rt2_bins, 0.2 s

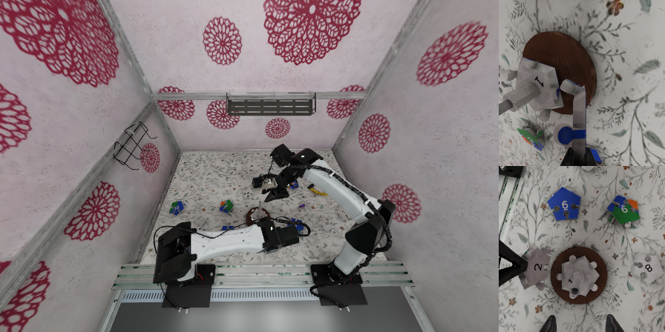R 250 -10 231, -14 53 -84, 97 24 -1, 37. L 144 11 111, 45 6 -89, -89 -6 -45, 9. Camera -56 59 799, 64 0 -77, 0 -100 0

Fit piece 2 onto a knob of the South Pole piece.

0 127 131 123 128 128 128 157 128 128 128 128 128 128 255
